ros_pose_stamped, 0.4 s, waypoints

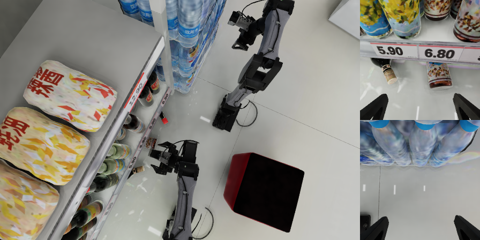R 112 -600 221, 46 -3 -89, 2 -100 5, 92. L 221 57 138, 82 14 -56, 12 -99 -6, 92. Camera 128 4 957, 8 -17 -98, -90 -43 0
right_pose: {position: {x: 0.1117, y: -0.5996, z: 0.2207}, orientation: {x: 0.971, y: 0.017, z: 0.238, w: 0.021}}
right_gripper: {position: 0.0920}
left_pose: {position: {x: 0.2211, y: 0.0574, z: 0.1380}, orientation: {x: -0.882, y: -0.038, z: -0.466, w: 0.057}}
left_gripper: {position: 0.0920}

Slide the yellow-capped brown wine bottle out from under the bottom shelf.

left_pose: {position: {x: 0.2269, y: 0.0016, z: 0.0939}, orientation: {x: -0.865, y: -0.058, z: -0.493, w: 0.067}}
